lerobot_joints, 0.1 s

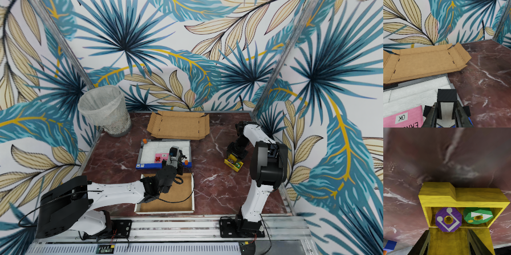R joints -6 115 86 -74 -9 34, 322 -311 49, -21 18 -96, -66 -75 0, 47. L joints -63 92 41 31 -44 -14, 295 -10 157, 92 -29 -26, -30 -95 -1, 20. Camera -38 -64 798, 62 -1 -78, -1 -100 1
{"right_j1.pos": -6.0, "right_j2.pos": 114.9, "right_j3.pos": 86.2, "right_j4.pos": -73.6, "right_j5.pos": -8.9, "right_j6.pos": 34.4, "right_grip.pos": 49, "left_j1.pos": -62.8, "left_j2.pos": 91.8, "left_j3.pos": 41.2, "left_j4.pos": 31.4, "left_j5.pos": -43.7, "left_j6.pos": -13.7, "left_grip.pos": 21}

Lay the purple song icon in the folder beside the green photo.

{"right_j1.pos": -6.2, "right_j2.pos": 115.3, "right_j3.pos": 85.3, "right_j4.pos": -72.3, "right_j5.pos": -8.9, "right_j6.pos": 34.2, "right_grip.pos": 44, "left_j1.pos": -62.8, "left_j2.pos": 91.8, "left_j3.pos": 41.2, "left_j4.pos": 31.4, "left_j5.pos": -43.7, "left_j6.pos": -13.7, "left_grip.pos": 15}
